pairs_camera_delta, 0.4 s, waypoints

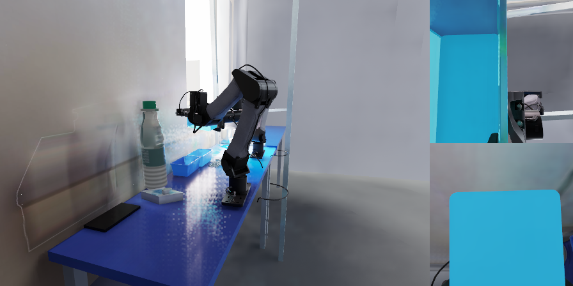R -46 -115 1187, -93 12 -34, 2 96 28, 77. L -41 -140 1137, 19 -20 96, 6 -97 -22, 4. Camera 350, 0 -98 -19

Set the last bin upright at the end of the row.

R: position x=+1 y=+1 z=-3 rotation rx=-0.4 ry=-1.2 rz=-0.1 grip=+15 | L: position x=-2 y=-7 z=+1 rotation rx=+0.9 ry=-0.6 rz=+0.8 grip=-4
